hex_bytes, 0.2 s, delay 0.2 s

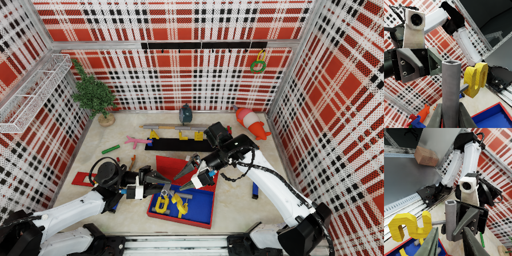R -34 550 248, -86 28 -43, -51 -56 65, 30. L -83 601 259, 98 -10 -20, -8 67 -74, 18. Camera 882, 0 76 65, 100 0 0

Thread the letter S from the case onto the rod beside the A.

7268087247257D088CCEF7CB76B7738096E07EADA4
